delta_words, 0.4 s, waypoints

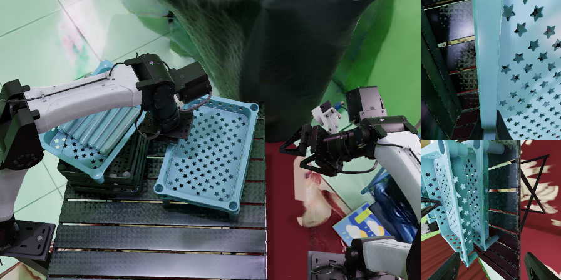R 190 851 414, -69 71 15, 69 70 -15, 74. L -79 870 461, 8 100 -1, 97 -8 -22, 11. Camera 988, 0 88 47, 100 0 0

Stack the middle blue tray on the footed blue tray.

R right 0 tipaway 0 open 1 L right 6 down 14 away 6 tipnear 1 tipright 1 close 11
